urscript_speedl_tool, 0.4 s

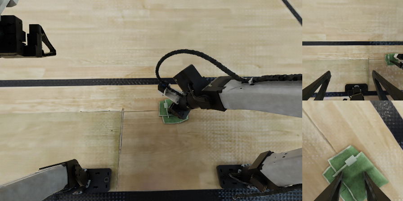R 95 529 241, -32 92 23, 56 -1 83, 48. L -277 239 250, 0 88 47, 100 -2 2, 93. Camera 551, 1 89 46, 100 -1 0

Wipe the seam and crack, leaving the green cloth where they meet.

speedl(in_tool([0.162, -0.128, 0.062, -0.02, 0.12, 0.00]), a=5) # right
rq_move(123) # right
speedl(in_tool([0.000, 0.000, 0.000, 0.00, 0.00, 0.00]), a=5) # left
rq_move(0) # left
